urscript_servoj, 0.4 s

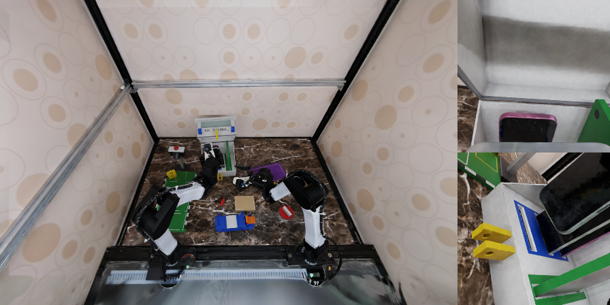R joints 31 120 46 62 -28 -55, 381 18 87, 49 85 -18, 64 -21 74, 94. L joints -31 95 47 37 -34 -13, 442 140 208, 99 4 -15, 5 -99 12, 71. Camera -130 60 887, 64 -1 -76, -1 -100 0
servoj([0.5433, 2.0989, 0.7973, 1.0871, -0.4898, -0.9608]) # right
rq_move(2) # right
servoj([-0.5448, 1.6666, 0.8263, 0.6501, -0.5848, -0.2211]) # left
rq_move(63) # left

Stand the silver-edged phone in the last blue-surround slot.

servoj([0.5404, 2.1043, 0.7975, 1.0685, -0.4921, -0.9607]) # right
rq_move(1) # right
servoj([-0.5592, 1.7895, 0.7946, 0.8876, -0.6675, -0.0880]) # left
rq_move(93) # left
